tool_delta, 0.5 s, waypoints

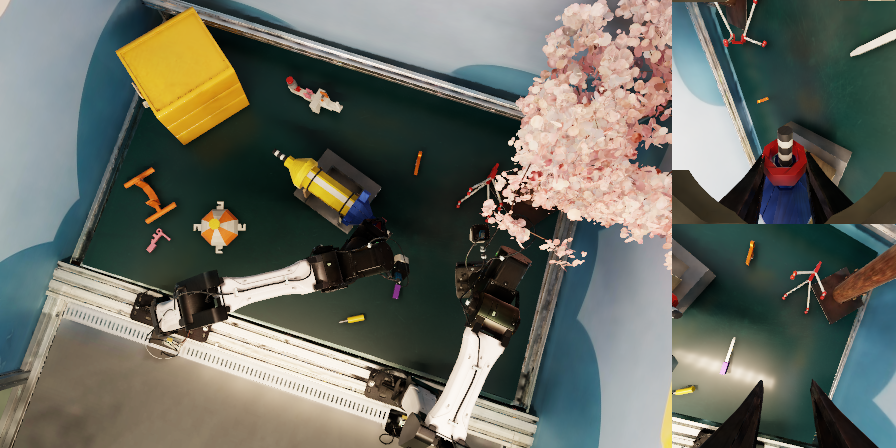R 302 1187 65, 9 91 41, 99 -13 5, 48. L 96 1275 159, 42 70 58, -43 71 -55, 42. Camera 1404, 0 99 13, 100 0 0

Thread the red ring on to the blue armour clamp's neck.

R500500500500500500501 L493501500500500500458
